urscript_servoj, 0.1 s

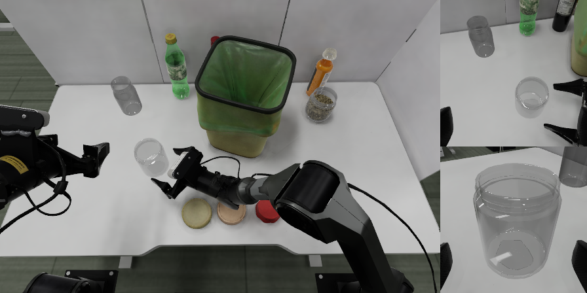R joints 54 134 -66 -11 -45 3, 318 158 65, 46 84 -29, 88 -48 0, 99. L joints -9 43 -49 -1 49 2, 241 268 313, 75 -12 -65, -17 -99 0, 99. Camera 0 -3 722, 50 2 -86, 1 -100 -1
servoj([0.9349, 2.3407, -1.1436, -0.1880, -0.7830, 0.0514]) # right
rq_move(2) # right
servoj([-0.1487, 0.7592, -0.8525, -0.0173, 0.8483, 0.0278]) # left
rq_move(1) # left

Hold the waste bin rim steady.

servoj([0.9142, 2.1795, -0.9738, -0.2088, -0.8165, 0.0500]) # right
rq_move(0) # right
rq_move(0) # left
